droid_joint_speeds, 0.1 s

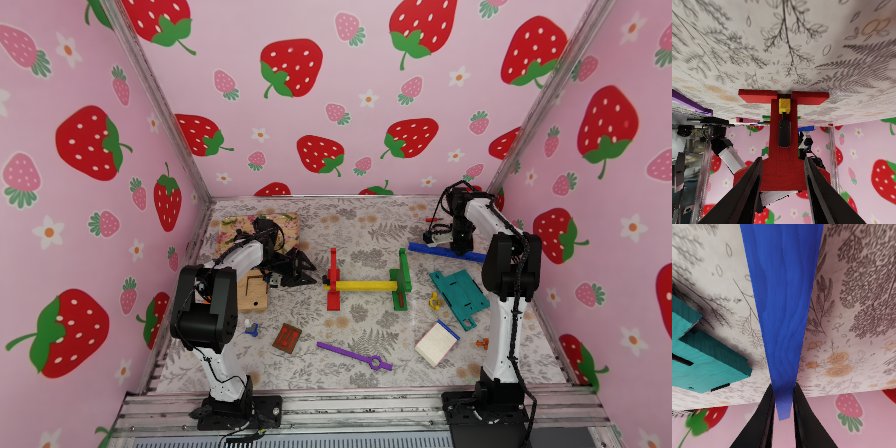R joints -1 133 113 -72 15 -78, 444 -358 56, -3 -25 -97, 97 -22 3, 20. L joints -7 106 69 -43 50 -104, 337 134 103, 2 -77 -63, 100 3 -1, 44. Camera -107 71 893, 63 -1 -78, -2 -100 0

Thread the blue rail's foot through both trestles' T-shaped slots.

[0.01, 0.02, -0.13, 0.12, 0.02, 0.03, 1.00, 0.00, 0.00, 0.00, 0.00, 0.00, 0.00, 0.53]
